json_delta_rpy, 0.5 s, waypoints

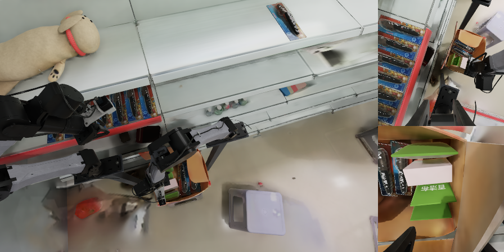R -101 80 -175, 8 9 -99, -1 100 9, 65. L 55 162 271, 15 -40 -90, -94 -34 0, 30. Camera -233 -52 816, 37 -10 -92, -27 -96 0

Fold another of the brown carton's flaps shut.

{"right": {"position": {"x": -5.1, "y": -49.1, "z": -43.7}, "rotation": {"roll": -5.8, "pitch": 0.9, "yaw": 0.0}}, "left": {"position": {"x": -0.2, "y": 0.2, "z": 0.0}}}
